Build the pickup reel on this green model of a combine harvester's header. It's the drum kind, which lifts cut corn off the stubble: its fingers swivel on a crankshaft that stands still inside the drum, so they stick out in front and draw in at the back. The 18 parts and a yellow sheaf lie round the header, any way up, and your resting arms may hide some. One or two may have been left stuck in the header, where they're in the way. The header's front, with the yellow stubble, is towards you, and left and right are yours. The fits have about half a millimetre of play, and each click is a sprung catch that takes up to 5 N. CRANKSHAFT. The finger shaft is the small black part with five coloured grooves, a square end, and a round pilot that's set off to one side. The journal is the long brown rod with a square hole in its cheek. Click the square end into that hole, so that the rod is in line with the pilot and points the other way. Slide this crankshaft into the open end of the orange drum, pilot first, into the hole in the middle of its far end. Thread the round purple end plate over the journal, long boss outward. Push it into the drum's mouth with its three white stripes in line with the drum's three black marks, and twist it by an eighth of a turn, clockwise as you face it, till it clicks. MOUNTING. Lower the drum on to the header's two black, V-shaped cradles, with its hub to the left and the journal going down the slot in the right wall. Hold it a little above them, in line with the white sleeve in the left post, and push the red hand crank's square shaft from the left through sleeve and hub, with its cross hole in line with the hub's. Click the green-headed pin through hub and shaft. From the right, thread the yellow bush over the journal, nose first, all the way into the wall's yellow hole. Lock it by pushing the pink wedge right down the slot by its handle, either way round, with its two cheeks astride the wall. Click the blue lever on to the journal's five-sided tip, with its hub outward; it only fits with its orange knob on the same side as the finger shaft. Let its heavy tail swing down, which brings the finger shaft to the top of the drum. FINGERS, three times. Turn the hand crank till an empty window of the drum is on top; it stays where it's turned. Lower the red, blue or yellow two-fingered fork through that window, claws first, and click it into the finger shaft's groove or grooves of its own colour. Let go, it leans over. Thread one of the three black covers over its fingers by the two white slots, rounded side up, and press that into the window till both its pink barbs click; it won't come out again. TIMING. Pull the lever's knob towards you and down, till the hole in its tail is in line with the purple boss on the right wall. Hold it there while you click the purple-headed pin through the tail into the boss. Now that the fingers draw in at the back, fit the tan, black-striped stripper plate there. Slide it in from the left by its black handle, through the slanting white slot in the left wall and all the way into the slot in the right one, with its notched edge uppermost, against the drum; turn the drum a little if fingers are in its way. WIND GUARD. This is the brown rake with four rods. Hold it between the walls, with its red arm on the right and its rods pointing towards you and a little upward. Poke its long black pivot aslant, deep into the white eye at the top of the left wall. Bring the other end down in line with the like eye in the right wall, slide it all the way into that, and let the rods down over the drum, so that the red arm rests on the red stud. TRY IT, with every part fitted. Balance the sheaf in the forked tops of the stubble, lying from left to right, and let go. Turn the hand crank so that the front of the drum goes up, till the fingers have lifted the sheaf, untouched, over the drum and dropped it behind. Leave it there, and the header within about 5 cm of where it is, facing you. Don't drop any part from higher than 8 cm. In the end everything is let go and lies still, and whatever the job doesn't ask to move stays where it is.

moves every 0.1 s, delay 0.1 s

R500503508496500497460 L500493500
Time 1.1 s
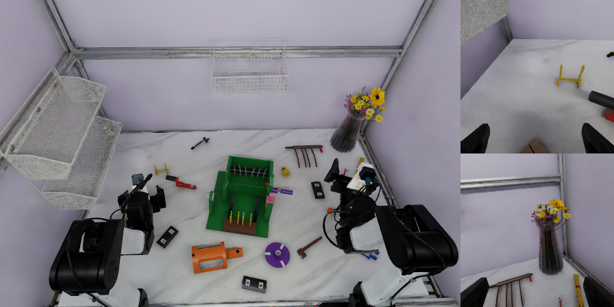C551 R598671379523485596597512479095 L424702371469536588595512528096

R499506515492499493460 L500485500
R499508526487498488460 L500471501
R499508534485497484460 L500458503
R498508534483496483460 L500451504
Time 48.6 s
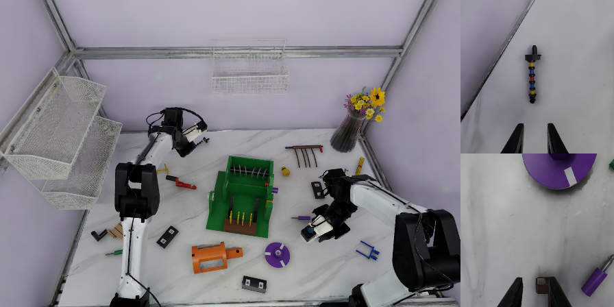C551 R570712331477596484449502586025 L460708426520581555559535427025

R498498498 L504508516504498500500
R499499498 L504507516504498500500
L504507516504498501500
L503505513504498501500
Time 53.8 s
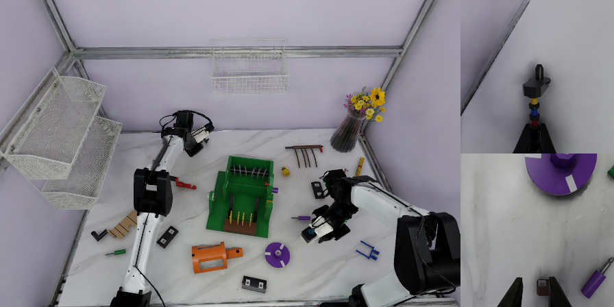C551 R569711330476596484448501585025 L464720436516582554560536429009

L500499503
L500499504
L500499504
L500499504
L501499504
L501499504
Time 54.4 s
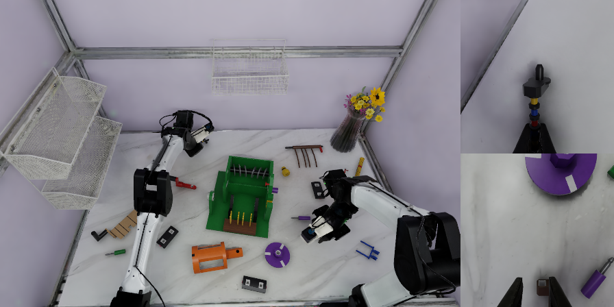C551 R569711330476596484448501585025 L464720436515583554560536428009

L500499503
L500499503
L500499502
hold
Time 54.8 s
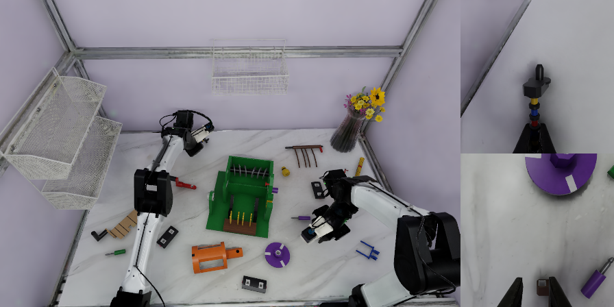C551 R569711330476596484448501585025 L464720437516582555560536429009

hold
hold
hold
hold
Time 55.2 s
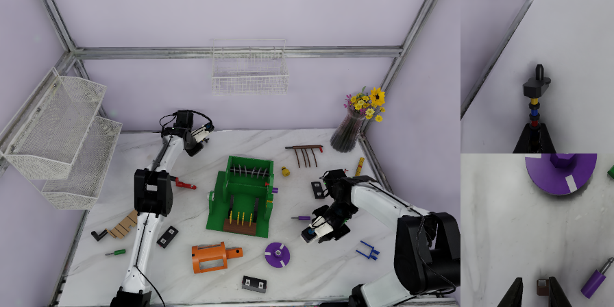C551 R569711330476596484448501585025 L464720437516582555560537429009

L499496495498500501491
L499492490496500501491
L499478490498499501491
L499463492501499500491
L499457485501496500491
L500450478501493500491
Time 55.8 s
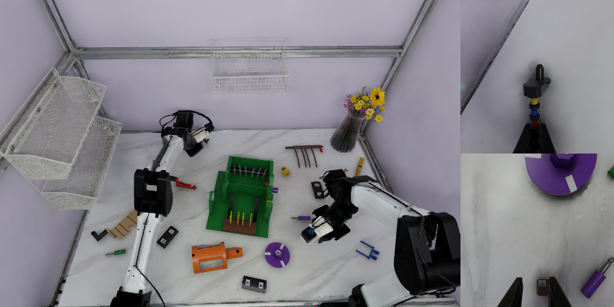C551 R569711330476596484448501585025 L464720435515583553560534428009

L500446474502491500491
L501443476506490501491
L500449473506490501491
L498456469506489501491
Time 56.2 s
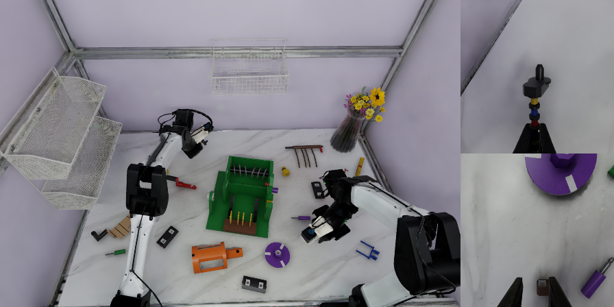C551 R569711330476596484448501585025 L464712426512585551565532431009

L495462466506489501491
L493464463506489501491
L494467477507491500491
L494468477507491500491
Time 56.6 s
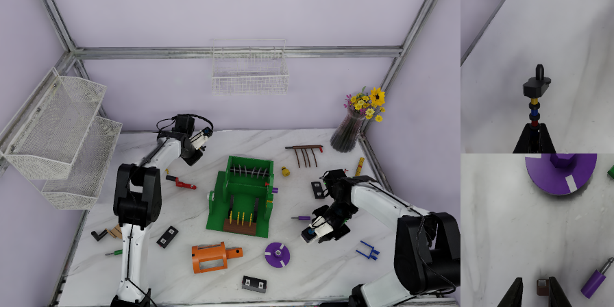C551 R569711330476596484448501585025 L464707412507586550570532436009

L493472473508491500491
L493478471505492501491
L493477468506492501491
L492476470507492501491
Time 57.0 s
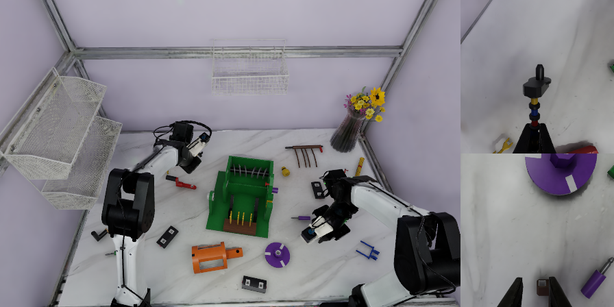C551 R569711330476596484448501585025 L462706404504586551574532440009

L491480468506492501491
L490481467506492501491
L490483466507492501491
L489487465506492501491
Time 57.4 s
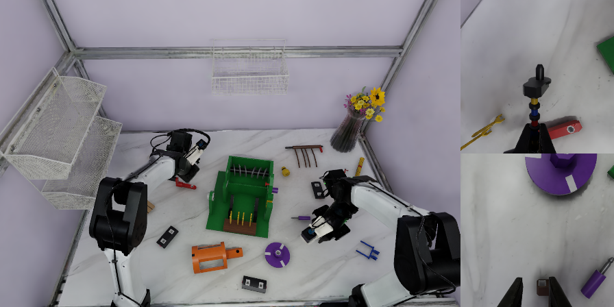C551 R569711330476596484448501585025 L460705391501585553577533446009

L488489464506492501491
L488490465507492501491
L487493463506492501491
L487495463506492501491
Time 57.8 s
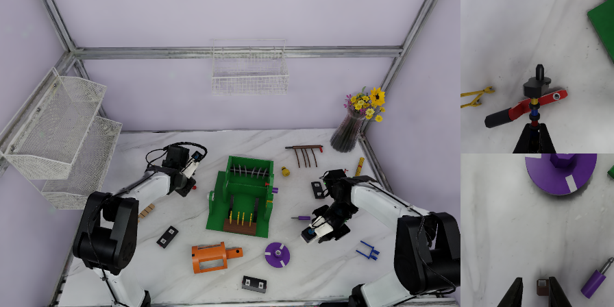C551 R569711330476596484448501585025 L457707378498585553580533450009

L486496464507492501491
L485499462507491501491
L485501462506492501491
L485501466506492501491
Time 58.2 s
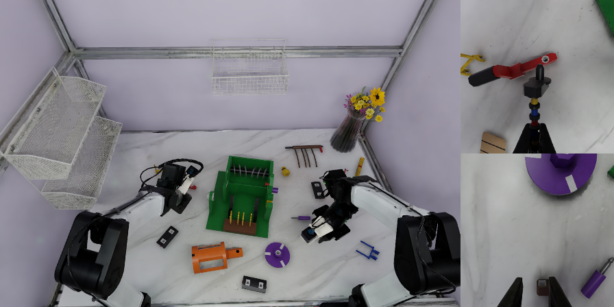C551 R569711330476596484448501585025 L454710364495584554583534455009

L487499474506493501491
L489503481506494501491
L491505487506495502491
L492506491505495502491
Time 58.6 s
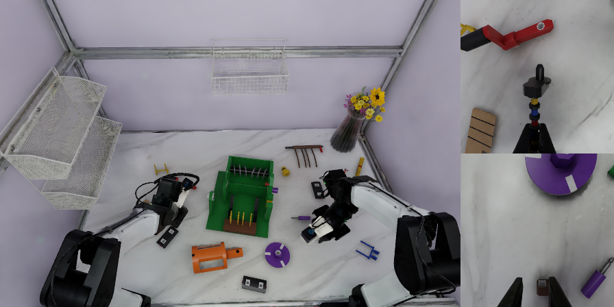C551 R569711330476596484448501585025 L452714356493583555584534459009

L494504496505496502491
L495502501505497501491
L496503502505497501491
L495506501503498502491
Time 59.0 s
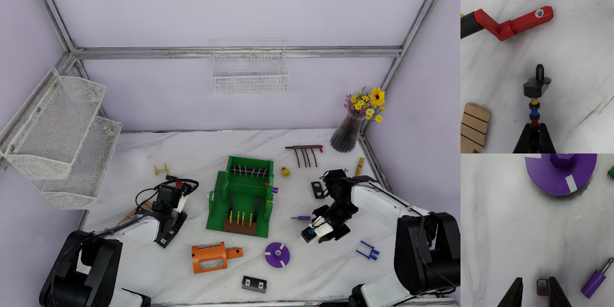C551 R569711330476596484448501585025 L451716356492582557585535461009

L495508499502498502491
L495508499501498502491
L494508499502498502491
L494505499501498502491
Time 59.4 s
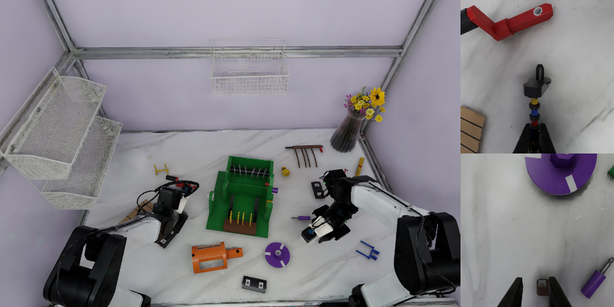C551 R569711330476596484448501585025 L451718356492581557585535461009

L495503498501498503491
L495500498501498502491
L495499498501498502491
L494499498501498503491
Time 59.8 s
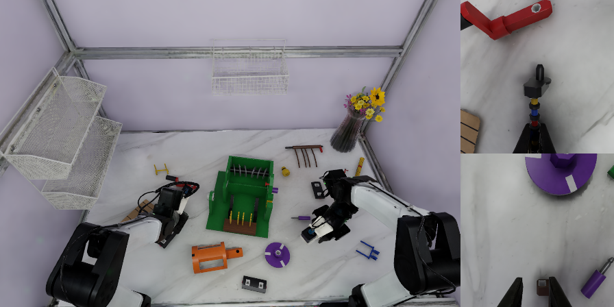C551 R569711330476596484448501585025 L451719356492581558585535461009

L495499497501498503491
L494499497501498502491
L496499497
L498498499
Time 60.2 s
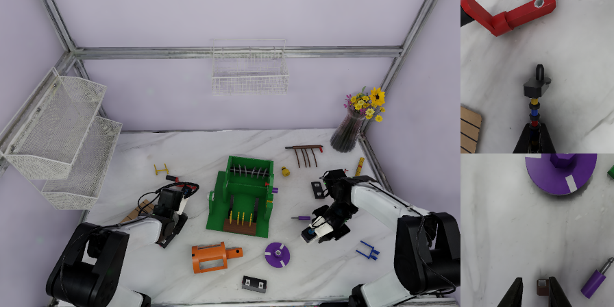C551 R569711330476596484448501585025 L450720356490581557585537462009

L499497500
L499497500
L500497500
hold
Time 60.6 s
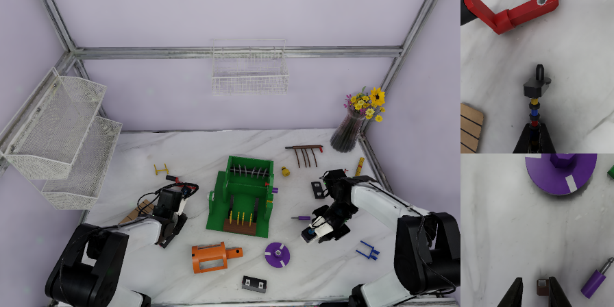C551 R569711330476596484448501585025 L450719356489581558585537463009

hold
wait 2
L500503500
L500505500
L500506500
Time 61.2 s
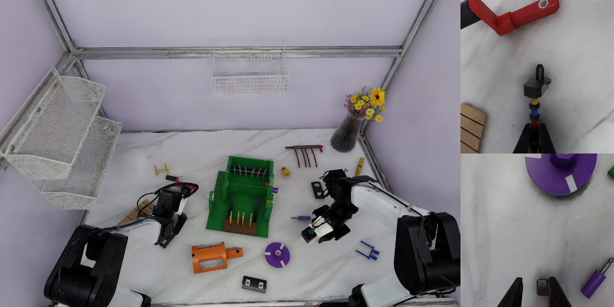C551 R569711330476596484448501585025 L450719356490581558585537464009

L501507500
L501506501
L501506501
L501506501
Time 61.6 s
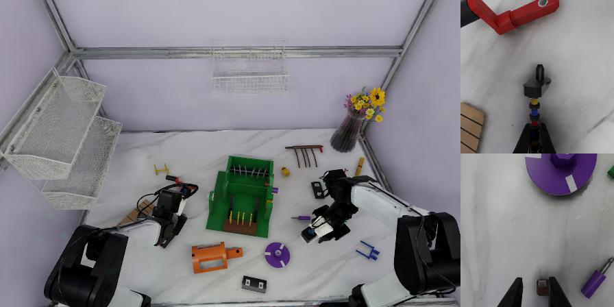C551 R569711330476596484448501585025 L450719356490580559585538464009

L501506500
L501506500
L500506500
L500505500
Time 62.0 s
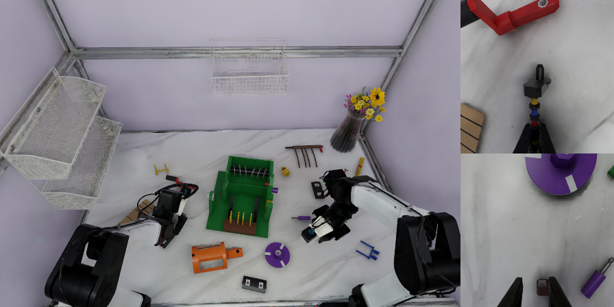C551 R569711330476596484448501585025 L450720356490580559585538464009

L500504499
L501504498
L501504497
L500504497
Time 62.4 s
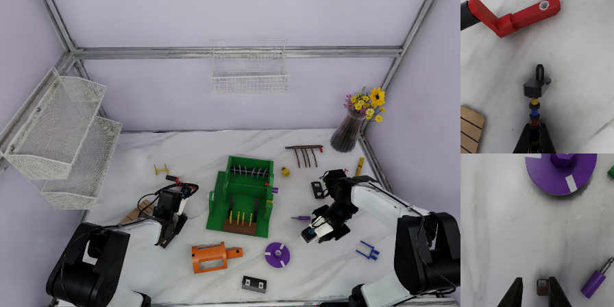C551 R569711330476596484448501585025 L450720357490579560585538464009

L500504497
L500502498499500500491
L500500500
L499500499500500500514
L500500499500500500512
L500500499500500500510
hold
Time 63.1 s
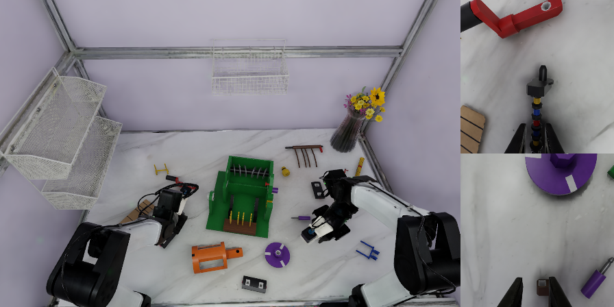C551 R569711330476596484448501585025 L450720357489579560585539465020

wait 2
L501497496
L502494493
L502487489
L503481485
L503474483
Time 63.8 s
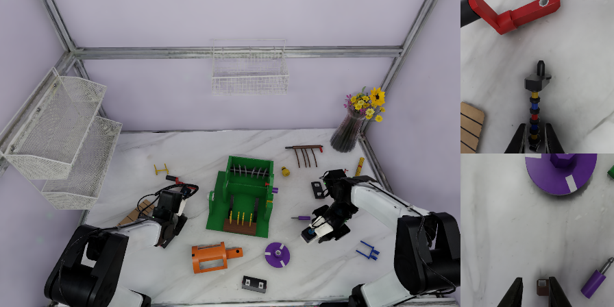C551 R569711330476596484448501585025 L450718354490580559585538464020

L502472481
L500481485
L498489490
L497496494
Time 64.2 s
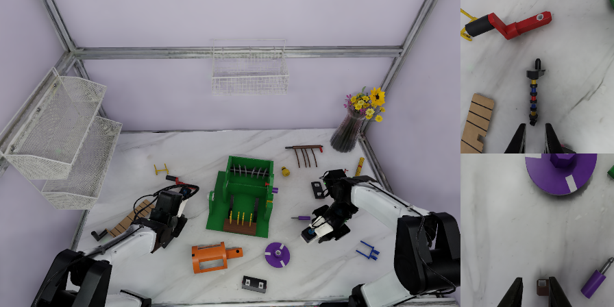C551 R569711330476596484448501585025 L452712351491579560586537464020

L497496498
L498494500
L499493501
L499492502
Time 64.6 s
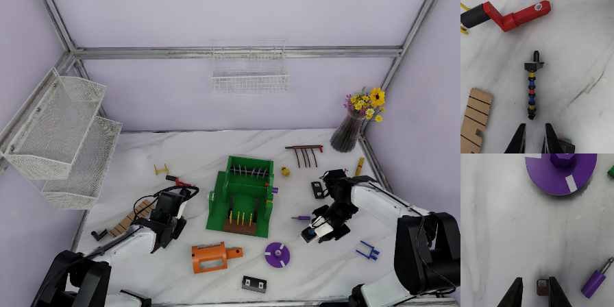C551 R569711330476596484448501585025 L451713349490581558586537464020

L500493503
L500494503
L501496503
L501496503
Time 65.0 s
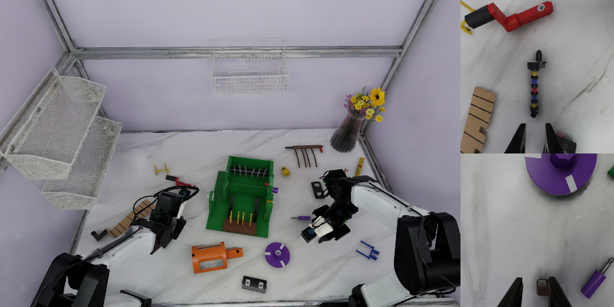C551 R569711330476596484448501585025 L451712349489580559585538464020

L501497503
L501497503
L501498502
hold
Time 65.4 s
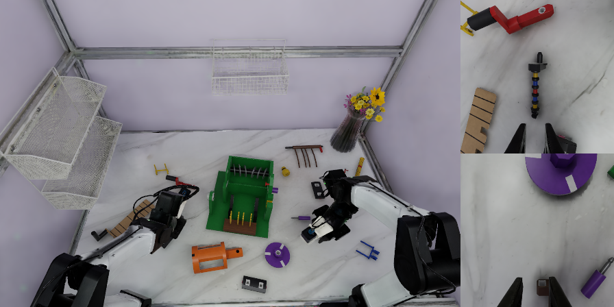C551 R569711330476596484448501585025 L451711349489580559585538465020

hold
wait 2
L502498506495501501505
L504496512489501501505
L506495517483501502500
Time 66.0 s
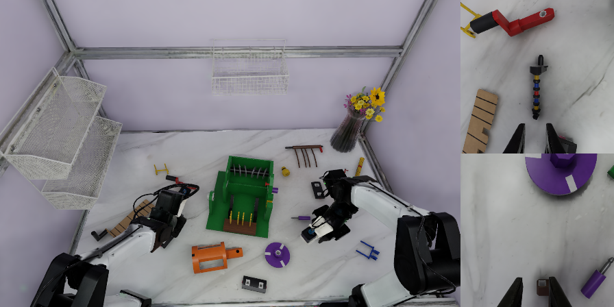C551 R569711330476596484448501585025 L452708353489580559585538464025

L506501514476502503500
L502508506471502503500
L500511501469501503500
L498512495467501503500
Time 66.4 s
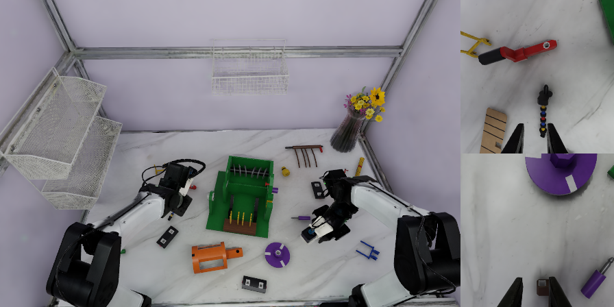C551 R569711330476596484448501585025 L455704362488587547585533459025

L499512492466502502500
L498512488466501502500
L496512485465501501500
L495511481465501501500
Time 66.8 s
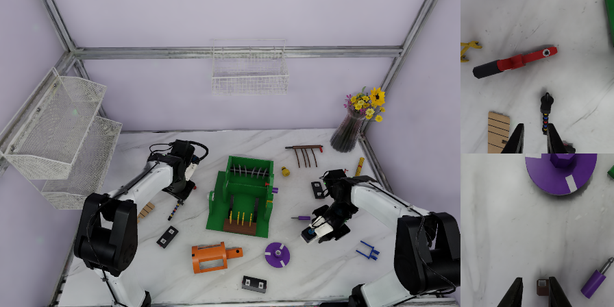C551 R569711330476596484448501585025 L456702369487596523585523453025

L495510480464501500500
L495509476464500500500
L495508474465500500500
L494513469469500500500
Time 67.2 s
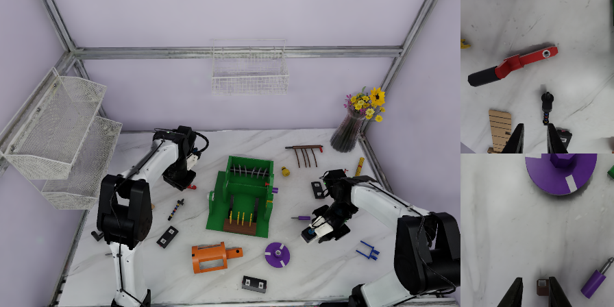C551 R569711330476596484448501585025 L456701372487599501586512450025

L494516468474500500500
L494518469478500499500
L495515476483500499500
L496515481487501499500
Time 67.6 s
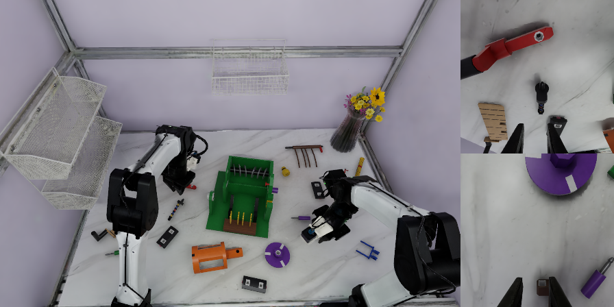C551 R569711330476596484448501585025 L455703368487598487586505449025

L496516483489501499500
L497518483490501499500
L497518483490501499500
L497516485491501499500
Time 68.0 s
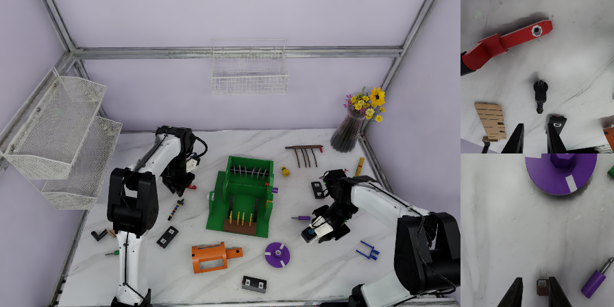C551 R569711330476596484448501585025 L455705367487598485586504449025

L497513487492500499500
L497512487492500499500
L497512486491500499500
L497512486491500499500
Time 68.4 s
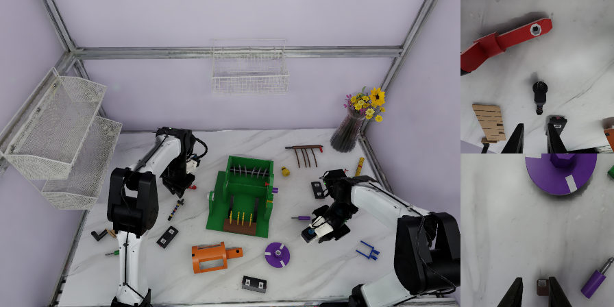C551 R569711330476596484448501585025 L455705367487598485586503449025

L497510487492500499500
L498509489493501500500
L500505492495501500500
L500501495
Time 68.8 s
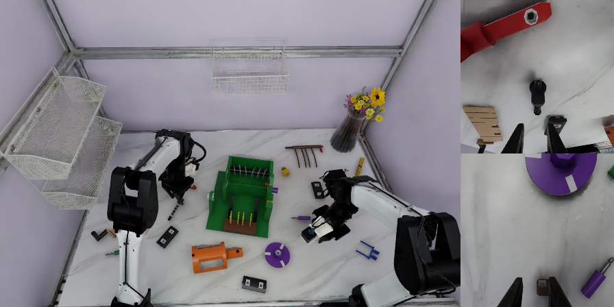C551 R569711330476596484448501585025 L454708364488597480586500449025

L500499498
hold
hold
hold
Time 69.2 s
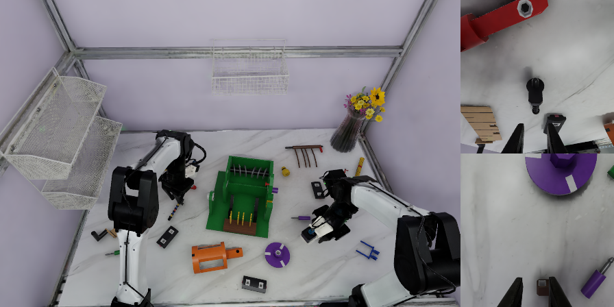C551 R569711330476596484448501585025 L454708363488597477586499449025

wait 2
L499507498501500499500
L497514495501500498500
L497514496502500497500
L498510502504500497500
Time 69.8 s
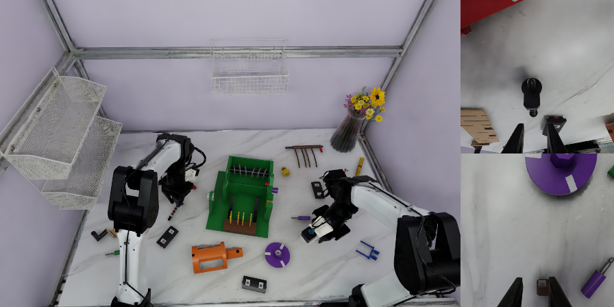C551 R569711330476596484448501585025 L453713359488595472586496449025

L499505508507500497500
L500504508507500498500
L500503507507500498500
L501501508507499498500
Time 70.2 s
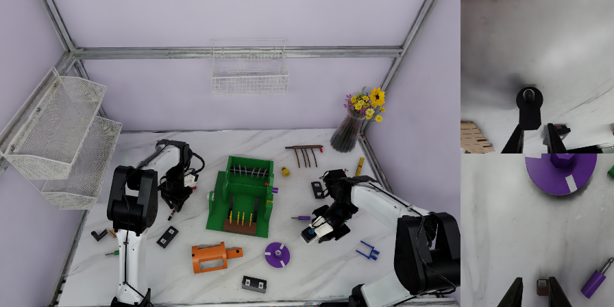C551 R569711330476596484448501585025 L453716359489596473585495448025

L500501508507499499500
L500498508506499499500
L500498507506499499500
L500499507506499499500
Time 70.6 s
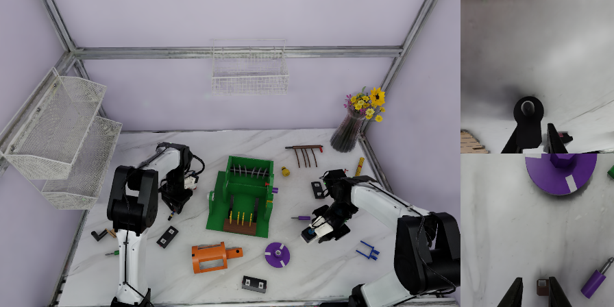C551 R569711330476596484448501585025 L453719359489596474585495448025

L500498506505499499500
L500496507506499499500
L500494508506499499500
L500494507505499499500
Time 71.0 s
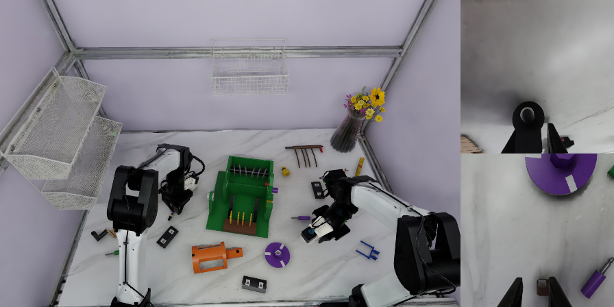C551 R569711330476596484448501585025 L453720358489596474585496448025

L500493507505499499500
L500493507505499499500
L500493506505499499500
L500493505504500499500
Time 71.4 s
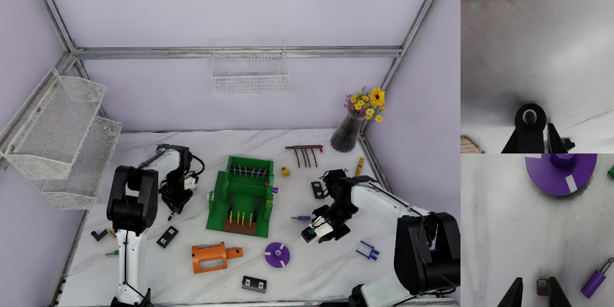C551 R569711330476596484448501585025 L452720359490596476586496448025

L500495503
L500498501
hold
hold
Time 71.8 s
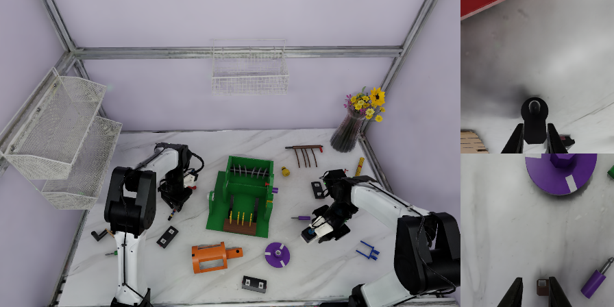C551 R569711330476596484448501585025 L452718360490597479586497449025

hold
L500500499499500500475
L500500500499500500475
L500500500500500500490
L500501500500500500491
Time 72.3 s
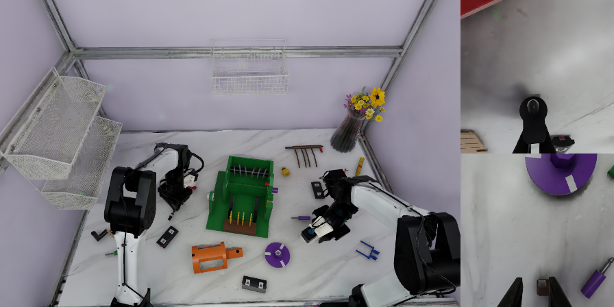C551 R569711330476596484448501585025 L452718360491597479586497449009

L500500500500500500491
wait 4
R506500507501501498500
R511500514503502496500
R522500524505504492500
R529500534507505490500
R528501532506505490500
R528501530506504490500
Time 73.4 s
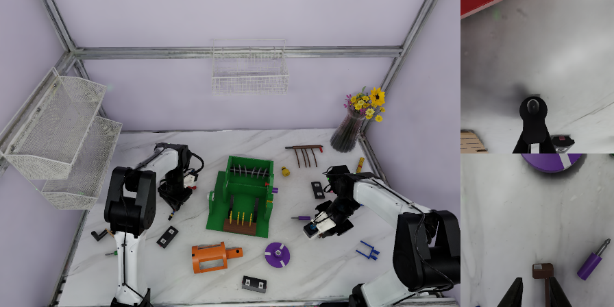C551 R575711337483598490452500588025 L452718360491597479586497449009

R526501525506504491500
R525501524505504491500
R520501520504503493500
R517501518504502494500
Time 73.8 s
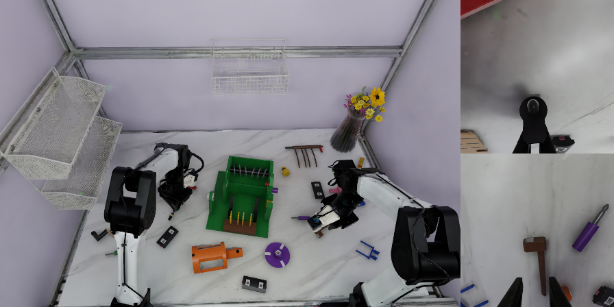C551 R581711342490599494455500589025 L452718360491597479586497449009

R516501516503502495500
R515501515503502495500
R514501516503501495500
R511501513503501496500
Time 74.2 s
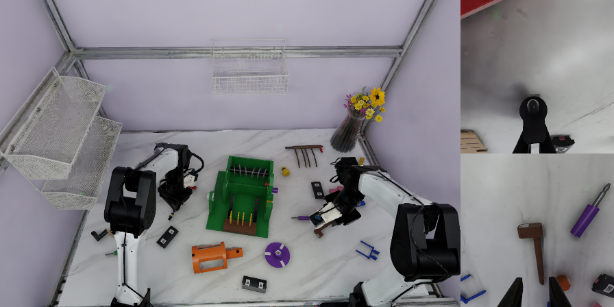C551 R584711345493600497457500590025 L452718360491597479586497449009

R512501513503501496500
R512501513503501496500
R513500514503502496500
R511500512502501497500
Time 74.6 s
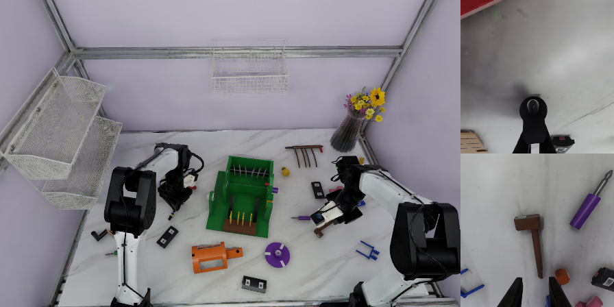C551 R586711346495600498457500590025 L452718360491597479586497449009

R509501510502501498500
R507501509
R505502508
R505502508
